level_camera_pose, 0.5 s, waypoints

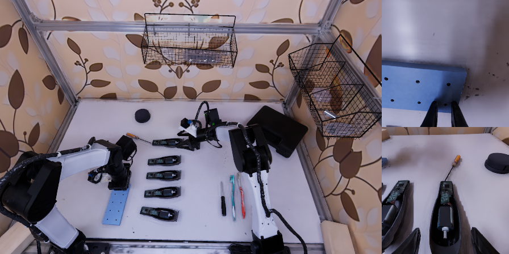R -50 822 602, -91 40 5, 6 1 100, 59. L -262 838 389, 0 100 -1, -2 1 100, 14. Camera 862, 0 77 64, 100 0 0
R487706401409540505506501600059 L435710347500600499498501600014

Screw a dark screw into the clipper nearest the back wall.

R488708400409542507508501600060 L435710347500600499498501600013
